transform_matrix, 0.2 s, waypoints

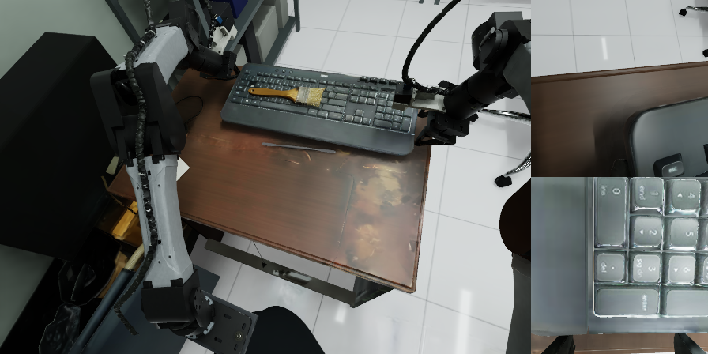R 510 -79 41, 6 37 -93, 99 6 9, 70. L 573 396 43, 54 -28 -79, -13 -96 26, 0. Camera 72 23 567, 38 30 -87, 36 -92 -16
right matrix: -0.090 0.994 0.060 0.510 0.929 0.062 0.366 -0.079 0.360 0.088 -0.929 0.041; gripper: 0.070
left matrix: 0.831 -0.127 0.541 0.573 0.039 -0.958 -0.284 0.396 0.554 0.257 -0.792 0.043; gripper: 0.000

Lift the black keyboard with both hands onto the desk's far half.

right matrix: -0.130 0.990 0.059 0.518 0.891 0.090 0.445 -0.044 0.436 0.111 -0.893 0.051; gripper: 0.069
left matrix: 0.842 -0.173 0.511 0.585 0.033 -0.929 -0.369 0.353 0.539 0.328 -0.776 0.043
